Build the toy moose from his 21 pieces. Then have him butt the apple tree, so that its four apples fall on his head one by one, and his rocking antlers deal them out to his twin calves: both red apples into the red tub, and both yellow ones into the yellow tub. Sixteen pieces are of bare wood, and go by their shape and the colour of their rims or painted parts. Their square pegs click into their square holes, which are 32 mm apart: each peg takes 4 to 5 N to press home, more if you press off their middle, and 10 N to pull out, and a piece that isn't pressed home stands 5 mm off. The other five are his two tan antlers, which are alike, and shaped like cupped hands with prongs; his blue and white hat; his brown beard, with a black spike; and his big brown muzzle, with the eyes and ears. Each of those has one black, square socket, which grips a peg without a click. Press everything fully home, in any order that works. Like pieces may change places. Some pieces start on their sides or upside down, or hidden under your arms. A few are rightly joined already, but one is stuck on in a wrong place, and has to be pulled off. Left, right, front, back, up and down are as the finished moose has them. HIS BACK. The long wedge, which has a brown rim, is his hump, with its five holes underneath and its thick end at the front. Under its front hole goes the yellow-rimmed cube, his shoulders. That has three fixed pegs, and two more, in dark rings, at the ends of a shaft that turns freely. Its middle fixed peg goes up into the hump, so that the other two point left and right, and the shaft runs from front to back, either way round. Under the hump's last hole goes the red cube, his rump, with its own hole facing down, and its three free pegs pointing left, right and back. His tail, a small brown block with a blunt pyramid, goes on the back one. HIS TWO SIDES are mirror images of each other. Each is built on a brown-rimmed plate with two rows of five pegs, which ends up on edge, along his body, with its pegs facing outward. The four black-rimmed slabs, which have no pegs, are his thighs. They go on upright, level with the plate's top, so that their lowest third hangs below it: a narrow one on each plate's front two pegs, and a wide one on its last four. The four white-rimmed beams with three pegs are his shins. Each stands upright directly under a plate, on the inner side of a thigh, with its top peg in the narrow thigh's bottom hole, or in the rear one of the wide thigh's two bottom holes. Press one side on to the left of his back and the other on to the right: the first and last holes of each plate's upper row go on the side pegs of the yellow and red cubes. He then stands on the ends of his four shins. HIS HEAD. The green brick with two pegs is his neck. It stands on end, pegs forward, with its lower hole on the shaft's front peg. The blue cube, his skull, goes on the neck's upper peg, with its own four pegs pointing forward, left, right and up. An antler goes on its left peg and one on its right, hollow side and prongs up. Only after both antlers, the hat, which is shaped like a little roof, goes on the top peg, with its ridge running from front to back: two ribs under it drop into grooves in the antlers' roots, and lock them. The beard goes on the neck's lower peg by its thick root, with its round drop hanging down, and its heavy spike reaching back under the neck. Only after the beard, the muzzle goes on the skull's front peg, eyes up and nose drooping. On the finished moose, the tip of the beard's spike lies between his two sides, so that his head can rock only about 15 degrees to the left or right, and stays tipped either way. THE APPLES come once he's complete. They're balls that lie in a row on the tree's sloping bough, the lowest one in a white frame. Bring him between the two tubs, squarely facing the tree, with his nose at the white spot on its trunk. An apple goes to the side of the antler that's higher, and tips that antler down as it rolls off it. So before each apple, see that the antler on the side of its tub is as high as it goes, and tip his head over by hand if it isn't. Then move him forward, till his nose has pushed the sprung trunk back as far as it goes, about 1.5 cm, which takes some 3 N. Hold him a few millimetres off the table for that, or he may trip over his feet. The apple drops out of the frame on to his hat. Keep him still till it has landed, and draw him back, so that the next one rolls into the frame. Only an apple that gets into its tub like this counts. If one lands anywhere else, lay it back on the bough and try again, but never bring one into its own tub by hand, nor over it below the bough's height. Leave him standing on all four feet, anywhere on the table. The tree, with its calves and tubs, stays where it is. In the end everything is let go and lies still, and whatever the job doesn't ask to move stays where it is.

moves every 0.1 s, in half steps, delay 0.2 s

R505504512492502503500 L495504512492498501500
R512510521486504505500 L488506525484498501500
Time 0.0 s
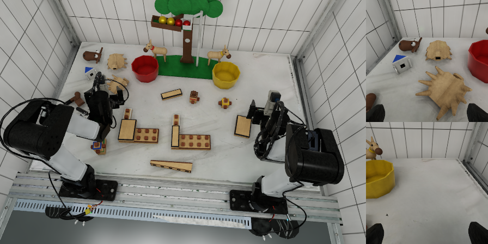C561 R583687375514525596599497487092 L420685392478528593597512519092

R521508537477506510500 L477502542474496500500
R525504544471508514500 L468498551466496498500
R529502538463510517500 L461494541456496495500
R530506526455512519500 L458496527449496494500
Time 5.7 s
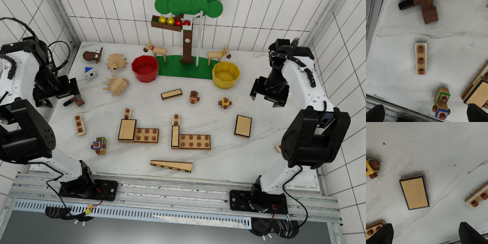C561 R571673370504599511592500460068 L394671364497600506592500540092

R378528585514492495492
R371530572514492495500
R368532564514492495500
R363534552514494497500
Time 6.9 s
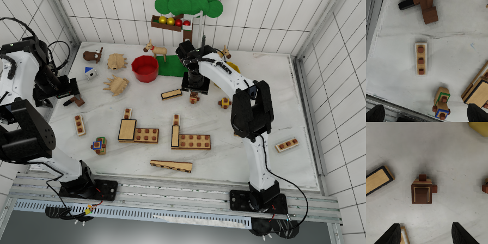C561 R513689389502597524598502480056 L394671364497600506592500540092

R501502510
R501502508
R503504508
R503504508
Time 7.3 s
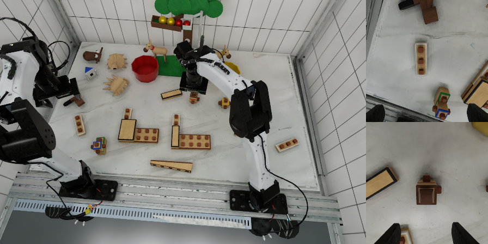C561 R512689390502597525598503479056 L394671364497600506592500540092

R503504508
R503504508
R503504508
R503504508
R500504506
R500504504
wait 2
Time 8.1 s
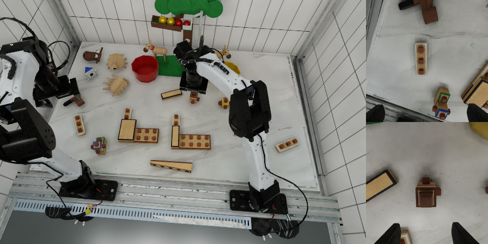C561 R512690391504597525598502478056 L394671364497600506592500540092

hold
R502520504
R505540510500498498500
R509556509
R514566505496498494500
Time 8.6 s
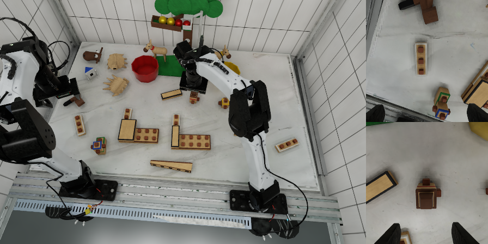C561 R512690392503596527598503478056 L394671364497600506592500540092

R512554501494496494500
R512542505
R512534505
R510528501
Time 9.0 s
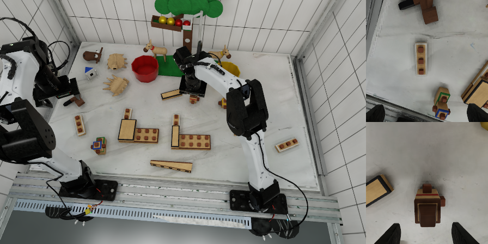C561 R512698393505597525598501478056 L394671364497600506592500540092

R510532499
R510534497
R512536497
R512530495
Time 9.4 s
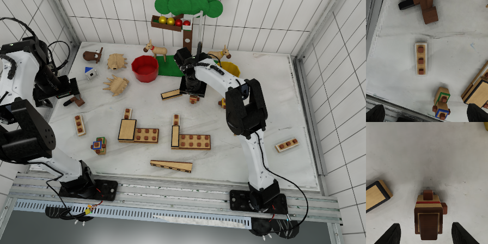C561 R512700394504596526598502479056 L394671364497600506592500540092

R512524495
R512518493
R511516491
R511516491
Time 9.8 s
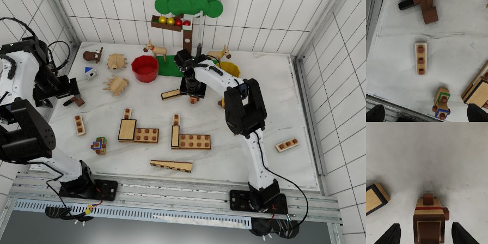C561 R512702395504596526598502479056 L394671364497600506592500540092

R508510493498500498500
R502506496
R502506496
R504506496
R506504496
R506504496
R506502496
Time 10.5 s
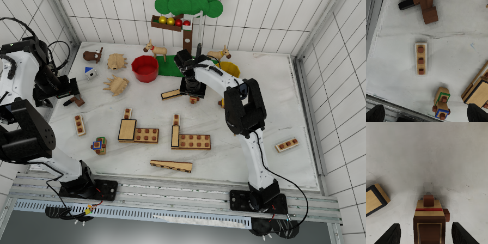C561 R512702395504596527598501479056 L394671364497600506592500540092

R506502496
R506504496
R506502496
R506502496
R506502496
R506504496
R506502496
R506502496
R506502496
R506502496
R506502496
R506502496
R504502496
R504502496
R502502496
R502502496
R502502496
R502502498
R502502496
R502502496
R502502496
R502502498
R502502498
R502502498
hold
R502502498500500500460
R500502498500500500460
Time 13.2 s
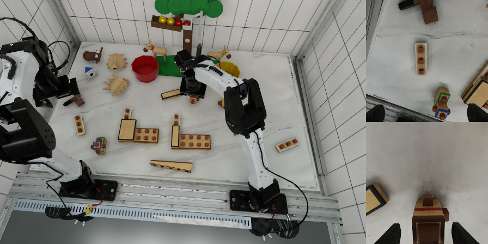C561 R513702394505596526598501479056 L394671364497600506592500540092

R500502498500500500464
R500502498500500502471
R502502498500500502471
R500502498500500502471
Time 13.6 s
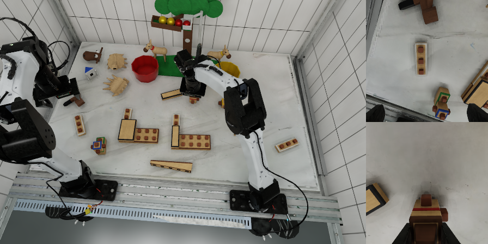C561 R513702394505596526598501479030 L394671364497600506592500540092

R500502496
hold
hold
hold
R500502496
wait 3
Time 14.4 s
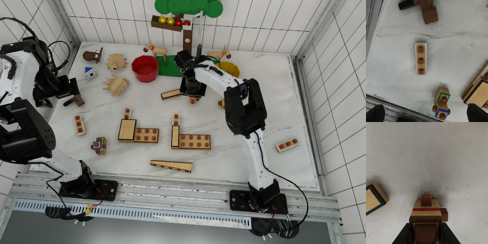C561 R513702394504596527598501479030 L394671364497600506592500540092

hold
R500476498 L519500509506512496500
R500450498 L536500519513524491500
R482428501505500514490 L566498531527546484500
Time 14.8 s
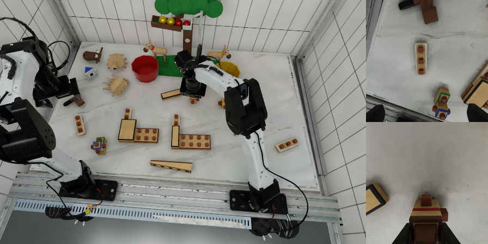C561 R513702394504596527598502479030 L394671364498600507592500540092

R461408511514500527490 L591496537537562481500
R427404515526500554490 L613488536547576479494
R401398519538498575490 L621478539553582478494
R387390512545494593490 L623472535559586478494
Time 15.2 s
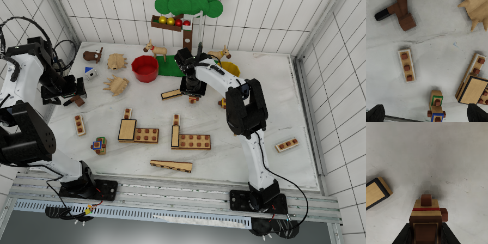C561 R510697392494596527597512478030 L407671369511597521598486513088

R374378511552488603490 L625470533561586478500
R374358499554480606490 L624464521563588479500
R377336487558474608490 L625458515565588479500
R389316460562464608490 L625452505569588481495
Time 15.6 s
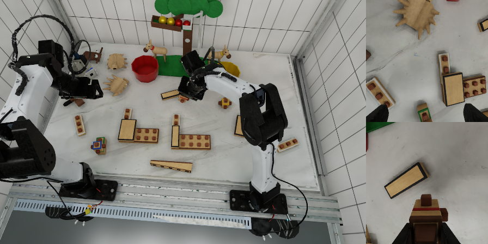C561 R501692387462585538586547482030 L422668372529589534594478475084

R403302437564458606490 L624448495571588481495
R425300409565452599490 L621444483573586481500
R444298392565450594490 L617442475575586480500
R464314386562450582490 L612440464577584480500
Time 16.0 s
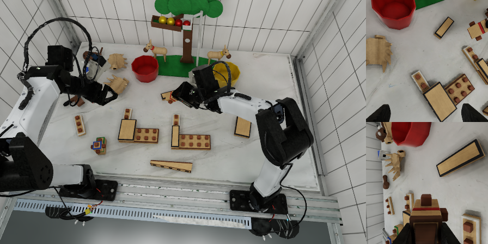C561 R492679375426552543559581502030 L439663370552575541574484435080

R476328385559452572490 L609440454579584480500
R483352407554460556490 L602438442581582478500
R488376423547466545490 L597438433581582478500
R489396453538476531490 L585442430579576478500
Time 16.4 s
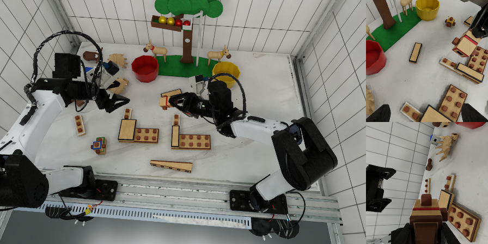C561 R490664357407517532527592528030 L456656363575554537540508409080

R490416473530484524490 L577446428575572478500
R489430485523490518490 L572460443561556482500
R491440489521492514490 L571474457547544485500
R491446491519494513490 L562486475533528488500
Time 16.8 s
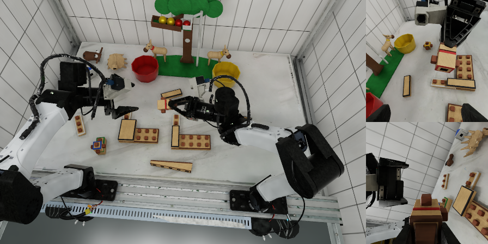C561 R490659354404508528518592535030 L467651354589539525512533406080

R493450490519494511490 L553492488523516488500
R493450492517496511490 L534492498515508491500
R493452492517496511490 L518494501510504493500
R493450492517496511490 L508496503508500495500
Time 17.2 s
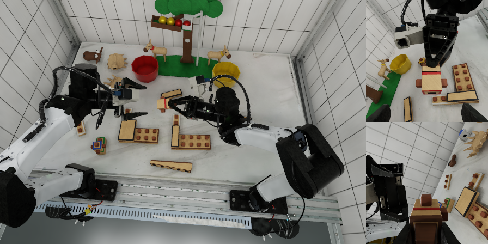C561 R490659354404507527517592536030 L474650351592533520505541409080

R493450492519496511490 L506500500
R491450493519496511490 L504502498
R491450493519496511490 L504504496
R491450493519496511490 L504504496
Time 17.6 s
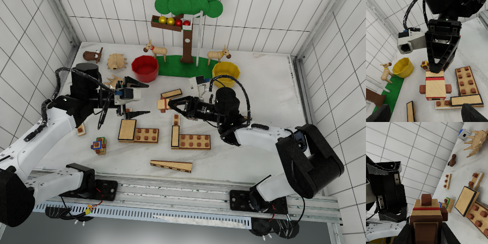C561 R490659354404507527517592535030 L475649352593531521506543410080

R494450494519496511490 L504506496
R494450494519496511490 L504506494
R494450494517496511490 L504506496
R494450494517496511490 L504506494
R494450494517496509490 L504506494
R494450494519496509490 L504506496
R494450494519496509490 L504506494
R494452494517496509490 L504506494
R494452494517496509490 L504506494
R494452494517496509490 L504506494
R494452494517496509490 L504506496
R494452494517496509490 L504502496
R494456494517496509490 L504496498
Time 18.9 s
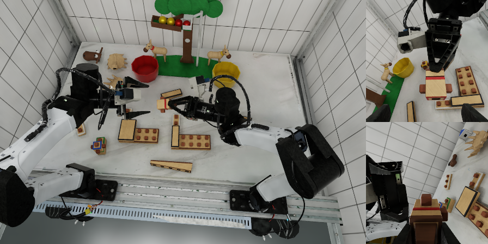C561 R489658353404507527517592536030 L475650352593531521506543410080

R494462498515496507490 L502496498
R494472500512498505490 L502496496
R494476502510498505490 L502498498
R494478504508498503490 L502498496
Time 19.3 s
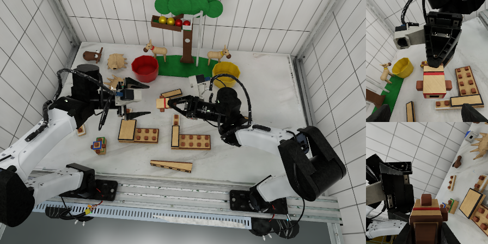C561 R489656352404504526514591539030 L475650352593531521506543410080

R496478504508500503490 L502498496
R496482504506500504490 L502498496
R496482504506500504490 L502498496
R496482504506500504490 L502496496
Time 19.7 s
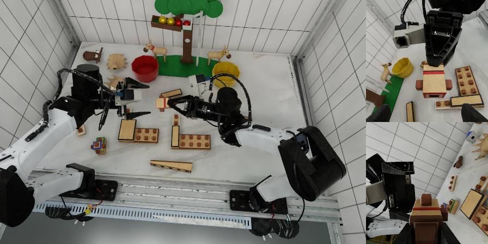C561 R489655352403503526514591540030 L475650352593531521506543410080

R496482504506500504490 L500496498
R496484504506500504490
R496484504506500502490
R496488504
R498492502
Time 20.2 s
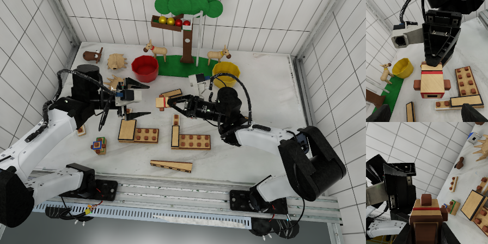C561 R489654352403502526513590542030 L475650352593531521506544410080

R498496502
hold
hold
hold
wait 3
